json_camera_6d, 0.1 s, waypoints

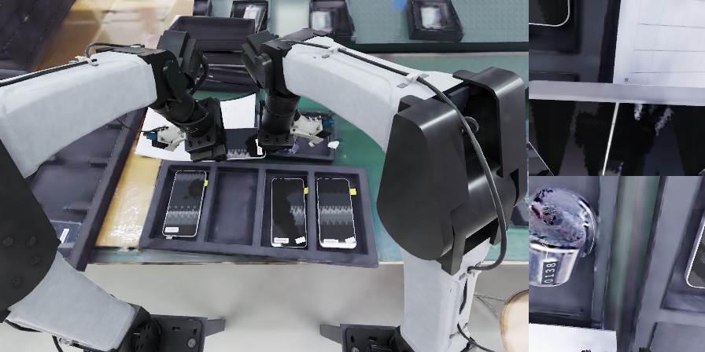R 14 -71 568, -10 38 92, 2 93 -38, 28. L -97 -76 557, 31 27 91, -13 -94 32, 76. Camera 551, -3 -48 -88
{"right": {"position": [0.014, -0.071, 0.568], "rotation": [0.994, 0.023, 0.103, 0.017, 0.925, -0.378], "gripper": 0.028}, "left": {"position": [-0.097, -0.076, 0.557], "rotation": [-0.942, 0.219, 0.256, -0.132, -0.939, 0.317], "gripper": 0.076}}

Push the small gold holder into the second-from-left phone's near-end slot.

{"right": {"position": [0.032, -0.070, 0.578], "rotation": [0.999, 0.026, 0.048, -0.005, 0.919, -0.394], "gripper": 0.028}, "left": {"position": [-0.102, -0.077, 0.559], "rotation": [-0.948, 0.212, 0.237, -0.133, -0.941, 0.311], "gripper": 0.060}}
